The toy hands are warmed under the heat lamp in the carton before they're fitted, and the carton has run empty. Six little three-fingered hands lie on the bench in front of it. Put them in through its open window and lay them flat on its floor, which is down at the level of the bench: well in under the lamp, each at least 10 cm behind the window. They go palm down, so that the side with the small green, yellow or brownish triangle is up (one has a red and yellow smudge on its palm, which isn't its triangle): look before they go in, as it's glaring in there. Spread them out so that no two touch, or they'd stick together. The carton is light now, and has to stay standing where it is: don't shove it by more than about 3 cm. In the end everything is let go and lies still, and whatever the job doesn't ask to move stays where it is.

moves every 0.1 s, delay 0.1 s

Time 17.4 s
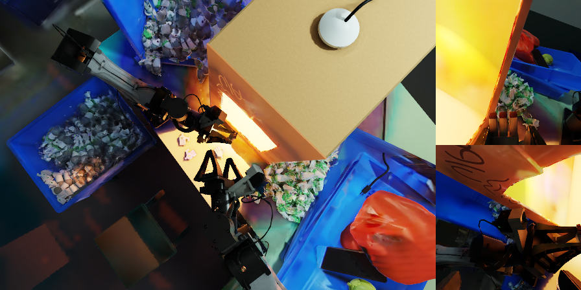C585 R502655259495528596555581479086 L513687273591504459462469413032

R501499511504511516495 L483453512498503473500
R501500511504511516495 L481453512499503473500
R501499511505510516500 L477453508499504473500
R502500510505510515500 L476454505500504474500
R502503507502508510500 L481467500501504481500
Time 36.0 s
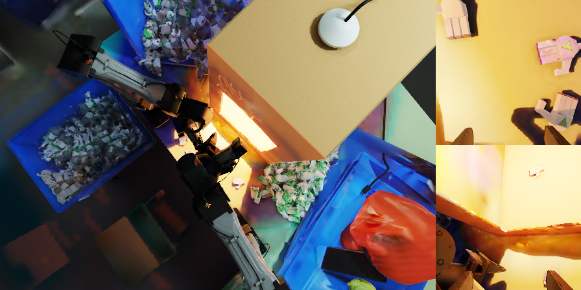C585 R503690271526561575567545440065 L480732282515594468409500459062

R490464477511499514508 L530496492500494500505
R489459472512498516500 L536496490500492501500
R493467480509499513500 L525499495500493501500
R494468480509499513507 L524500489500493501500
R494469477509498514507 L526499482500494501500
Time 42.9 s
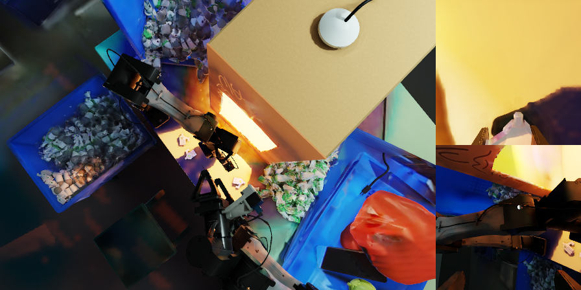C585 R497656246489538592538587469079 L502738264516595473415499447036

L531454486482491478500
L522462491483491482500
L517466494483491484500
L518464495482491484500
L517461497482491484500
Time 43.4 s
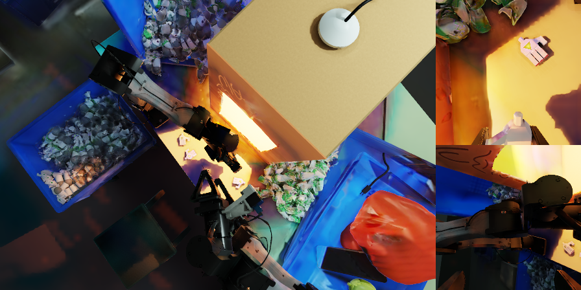C585 R497656246489538592538587469079 L514724257544579457422510439036

L517460499481491484500
L515458500481492484500
L513458502481492484500
L509456503480493484500
L507456505480494485500
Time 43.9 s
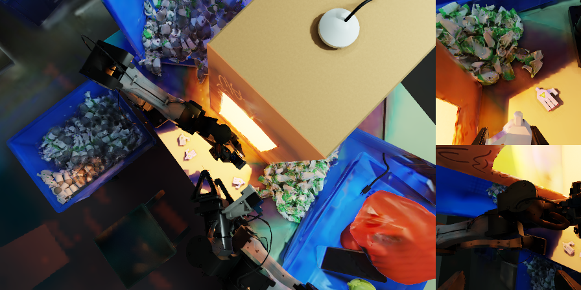C585 R497656246489538592538587469079 L521710255565553446431513429036

L503455507480495485500
L500455508480496485500
L493454508480497485500
L488455509480498485500
L481455510480499484500
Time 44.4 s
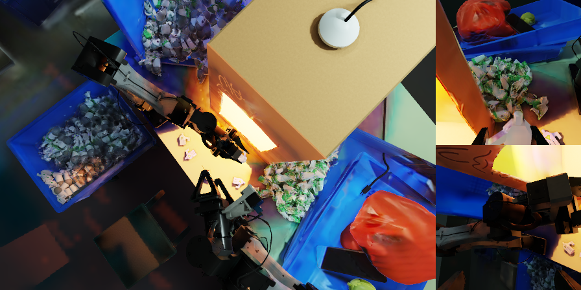C585 R497656246489538592538587469079 L523694257578522441438509422036

L476457512480500484500
R501501503501500502500 L471460513481501485500
R501501506501500504500 L468462513482502485500
R501502505501500503500 L475472510487502490500
R503507507501500503500 L473474508488503490500
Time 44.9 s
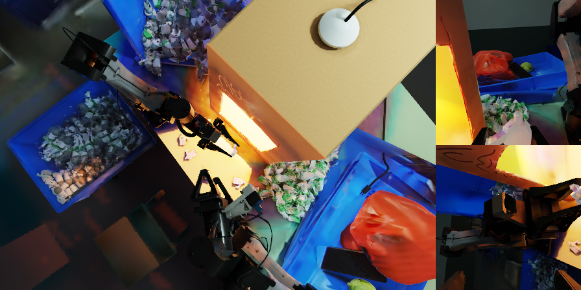C585 R496654247487536592535589470079 L514679261580489440440504420036

R504508510501500504500 L468471507486504488500
R504509509 L470473506488504488500
R503509507500499502500 L472475503489505490500
R502508507501499503500 L474478501490505491500
R503508507501500502500 L475477500490505491500
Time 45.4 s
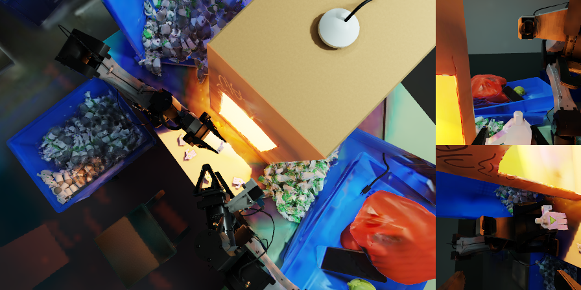C585 R497655250485533593530591472079 L503670263574469440437501422036

R503508505501500502500 L479480501492504492500
R503507504 L485485502494503495500
R503508504 L486486503494502495500
R503507504500500501500 L486485503494502495500
R503507503 L486486502495502495500
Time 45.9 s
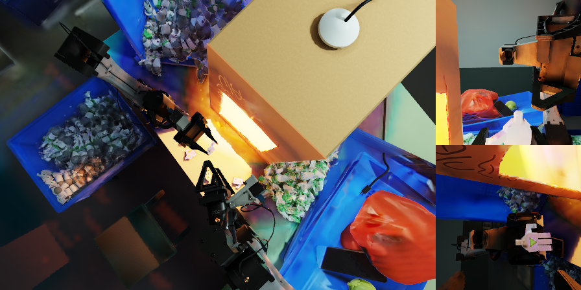C585 R497655252484531594527593474079 L498665262568459439433500426036

R503507503501500501500 L487487503495502495500
R503506503 L487487503495502495500
R504507503 L488488503495502496500
R504506503500501500500 L489488503495502496500
R503506502 L490489503495501496500
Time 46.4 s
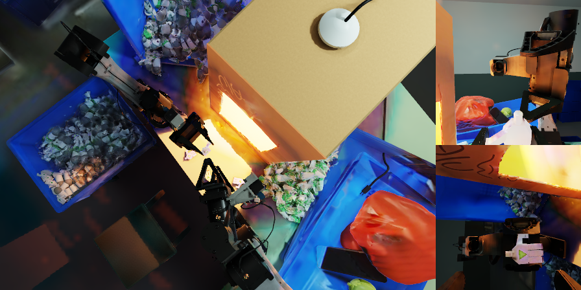C585 R497656254483530594526593474079 L495662262564455438431500428036

R503506502 L492492503497500497500
R503506501 L495495503
R503506501 L496495504
R504506501 L496495504
R503504501 L496495504
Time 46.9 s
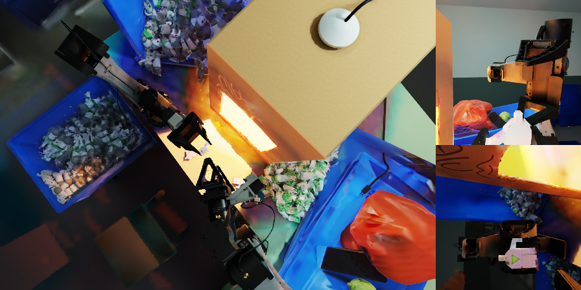C585 R497657254484530594525593474079 L493661262563452439430500428036

R502502500 L497497503
L498498502
hold
hold
hold
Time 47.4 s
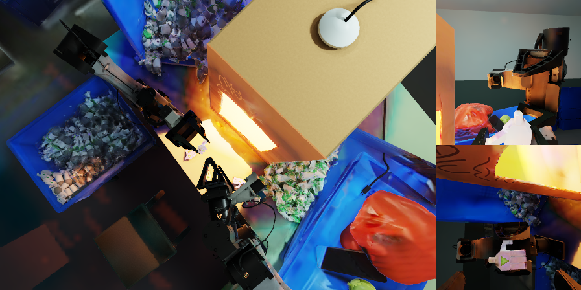C585 R498657254484531594525593474079 L492659263563450440431500428036

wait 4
R496501506
R493502512
R491504515
R489509518499499499500
R488511517
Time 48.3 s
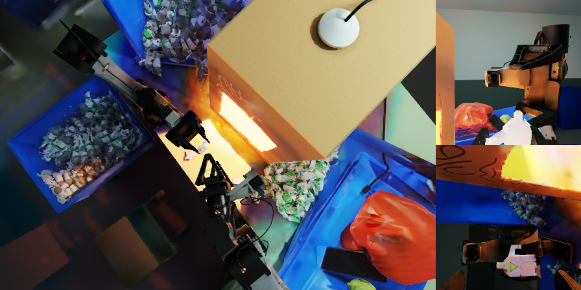C585 R496656257484528595523594476079 L492660263563451440431500428036

R489510513
R491508510
R493508508
R494507507
R494507507
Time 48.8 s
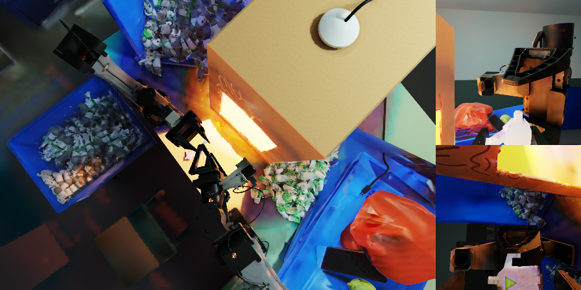C585 R493660263484529594524594476079 L492660263563451440431500428036

R496506505
R496507505
R495506506
R495506505
R497506503
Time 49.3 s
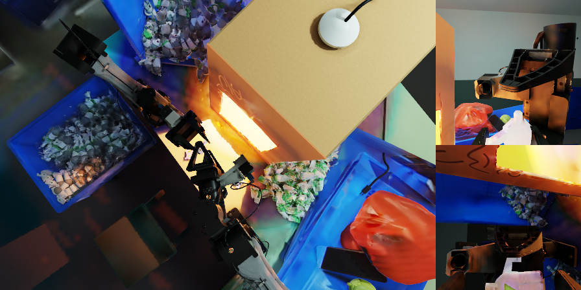C585 R491661265483529594524594476079 L492660263563451440431500428036

R498504502
R498503501
R498503501
R498503501
R499502501
hold
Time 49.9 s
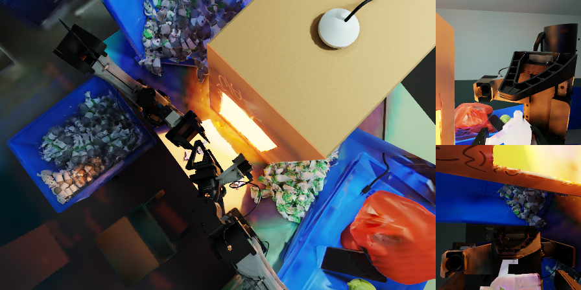C585 R491662265484530594525594475079 L492660263563451440431500428036

hold
hold
R499500500500500500495
R499500500500500500495
R499500500500500500490
R500500500500500500490
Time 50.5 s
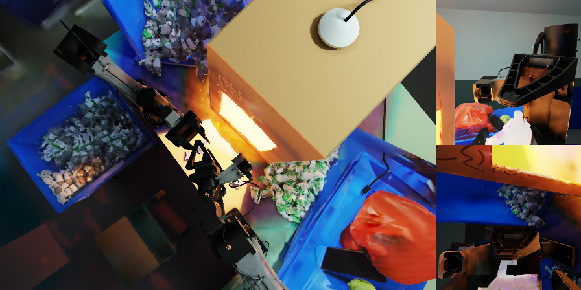C585 R491662265484530594525593475073 L492660263563451440431500428036

R500499500500500500490
R500499500500500500490
R500499500500500500490
R500499500500500500490
R500499500500500500490
